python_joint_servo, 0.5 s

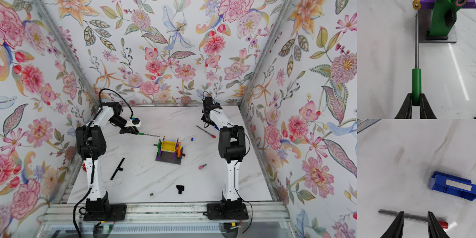R joints 7 127 105 -45 17 36, 522 -288 91, 41 -24 -88, -53 -85 -1, 33. L joints 1 134 117 -82 41 104, 424 203 108, -10 -65 -76, -99 17 -1, 12. Camera -120 -61 901, 64 0 -77, -1 -100 0
right.servo_j([0.122, 2.214, 1.833, -0.791, 0.295, 0.621])
right.gripper.move(0.033)
left.servo_j([0.021, 2.331, 2.043, -1.431, 0.709, 1.810])
left.gripper.move(0.012)

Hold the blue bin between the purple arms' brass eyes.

right.servo_j([0.121, 2.235, 1.818, -0.753, 0.455, 0.796])
left.gripper.move(0.000)
